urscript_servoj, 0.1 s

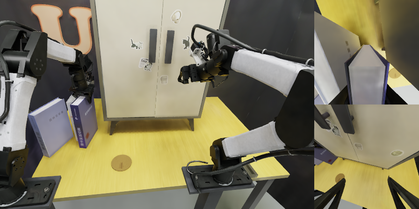R joints 5 54 52 -35 -8 -5, 302 -259 426, 78 21 -59, 26 -97 -1, 91. L joints -12 127 101 -53 0 1, 465 210 227, 20 -5 -98, -22 -98 0, 38. Camera -321 -18 683, 84 -15 -52, -14 -99 7
servoj([0.0888, 0.9455, 0.9056, -0.6068, -0.1325, -0.0943]) # right
rq_move(1) # right
servoj([-0.2137, 2.2166, 1.7708, -0.9238, 0.0084, 0.0091]) # left
rq_move(150) # left

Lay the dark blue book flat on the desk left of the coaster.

rq_move(0) # right
servoj([-0.2425, 1.9937, 1.6274, -0.9643, 0.0197, -0.0395]) # left
rq_move(255) # left
